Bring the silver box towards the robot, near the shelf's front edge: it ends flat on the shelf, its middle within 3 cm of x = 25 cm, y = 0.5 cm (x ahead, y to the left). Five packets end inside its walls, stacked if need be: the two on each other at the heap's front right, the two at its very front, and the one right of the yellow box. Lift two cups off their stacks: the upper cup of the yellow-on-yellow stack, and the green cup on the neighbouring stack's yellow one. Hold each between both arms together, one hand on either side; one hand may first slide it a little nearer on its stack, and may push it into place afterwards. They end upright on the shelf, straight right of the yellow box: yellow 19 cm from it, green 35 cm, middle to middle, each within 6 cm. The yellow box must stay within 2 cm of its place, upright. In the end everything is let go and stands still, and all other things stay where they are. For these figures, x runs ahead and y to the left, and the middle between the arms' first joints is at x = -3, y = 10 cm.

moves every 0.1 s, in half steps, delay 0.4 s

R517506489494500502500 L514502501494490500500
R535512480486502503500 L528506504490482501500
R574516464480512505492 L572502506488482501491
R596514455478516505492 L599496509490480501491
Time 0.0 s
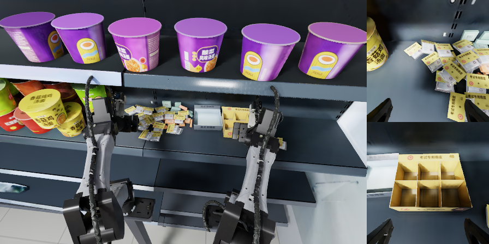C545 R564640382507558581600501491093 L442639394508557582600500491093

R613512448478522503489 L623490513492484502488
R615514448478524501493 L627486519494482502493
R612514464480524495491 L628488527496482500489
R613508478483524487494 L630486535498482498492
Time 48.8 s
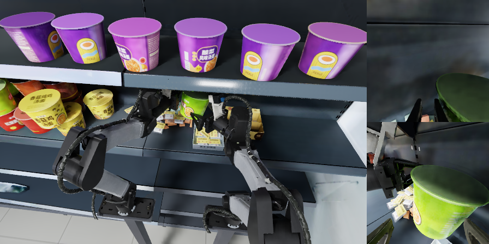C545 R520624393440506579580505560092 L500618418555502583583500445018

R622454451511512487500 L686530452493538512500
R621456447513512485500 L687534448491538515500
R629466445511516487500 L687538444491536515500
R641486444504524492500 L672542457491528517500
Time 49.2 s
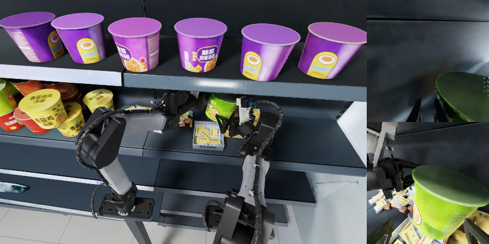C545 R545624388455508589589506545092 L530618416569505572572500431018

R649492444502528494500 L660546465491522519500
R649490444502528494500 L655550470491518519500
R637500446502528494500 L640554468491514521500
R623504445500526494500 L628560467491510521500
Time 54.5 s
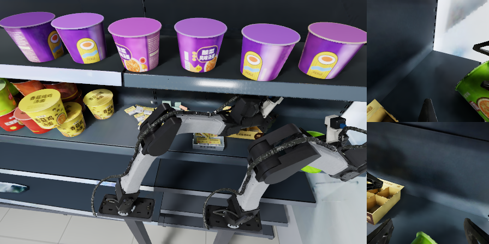C545 R620627375488505599597480513093 L592628389590521538538500408000

R558564503484528529500 L497466484504506492500
R552566497484528529500 L495466486502504492500
R546566492483528527500 L495466486502504492500
R541566488483526527500 L495466486502504492500
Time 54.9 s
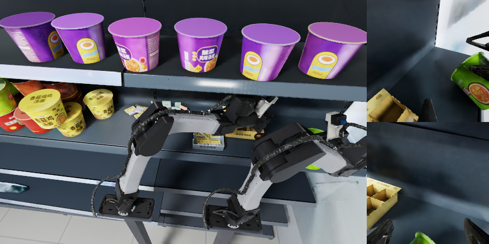C545 R622627378487504599597481514093 L587628388589523539540500408000

R541566486483526527500 L495466486502504492500
R541566486483526527500 L495466486502504492500
R539566486483526527500 L495466486502504492500
R539566484483526527500 L493466488502502492500
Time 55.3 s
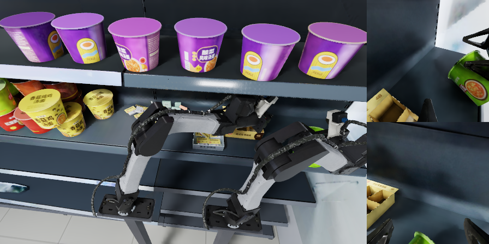C545 R624627380487505599597482514093 L587628388589523539540500408000

R539566484483526527500 L494468492502502494500
R539566484483526527500 L494476494
R539566484483526527500 L496490498
R539566484483526527500 L498496498
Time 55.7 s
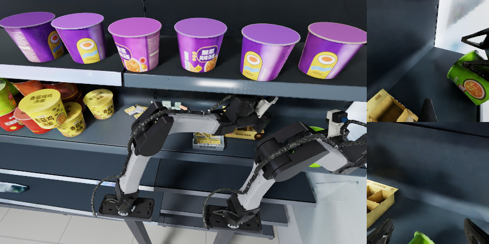C545 R624627381487505599598483514093 L587627388590523538539500408000

R539566484483524527500 L498496498
R539566484483524527500 L498494496
R537566484485524527500 L498494496
R535566484485524525500 L498494498
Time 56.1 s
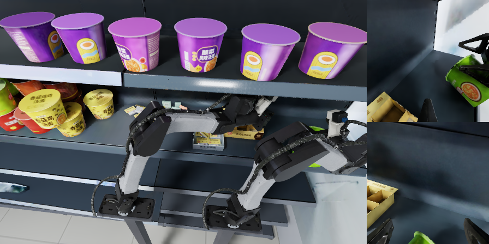C545 R624627381487505599598483513093 L587624387590521538539500408000

R535564484485526525500 L496496498
R535566484485524525500 L498496498
R535566484485524525500 L498496498
R535566484485524525500 L496494498
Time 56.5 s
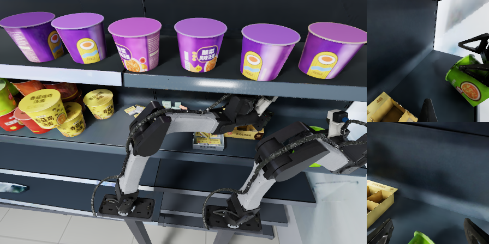C545 R625627381487505599598483513093 L587624387590521537538500408000

R535564484485524525500 L496494498
R535566484485524525500 L498496498
R535564484485524525500 L498494498
R535564484485524525500 L496496498
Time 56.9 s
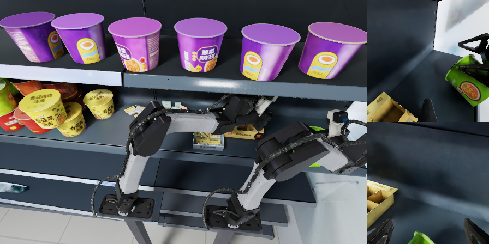C545 R625628381487505599598483513093 L587624387590521537538500408000

R535564484485524525500 L496496500
R535566484485524525500 L496496498
R535564484485524525500 L498494498
R535566484485524525500 L498496498
R535564484485524525500 L498496498
R537564486485524523500 L498494498
R539562488487524521500 L498494498
R548562495487526519500 L496496500
R554562503489528519500 L496494500
R564568503487536523500 L498496498
R572574498488546529500 L498496498
R580568492488558531500 L498494498
R585562487488568533500 L496494498
R589564485488576535500 L498496498
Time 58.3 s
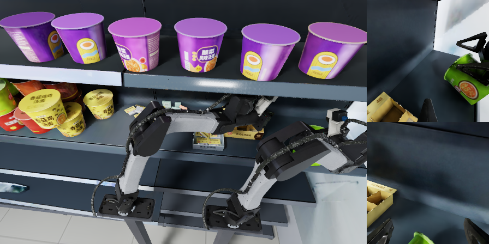C545 R625627383487504599597482514093 L587624387590521537538500408000

R587564481488580539500 L498496498
R583570477488582541500 L496494498
R579576476488582543500 L496496500
R571582474488578543500 L496496500
